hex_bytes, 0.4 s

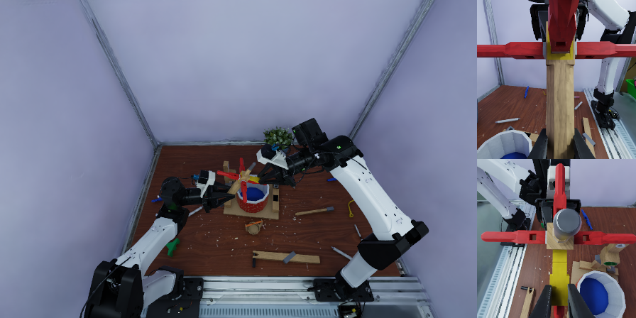R 60 523 350, -84 54 -8, -6 5 100, 19. L -40 589 339, 100 -5 6, 6 -6 -100, 24. Camera 895, -2 77 64, 100 3 0

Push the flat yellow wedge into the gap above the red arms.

8738068377FD80B800D497F38008018047E67ECFFF
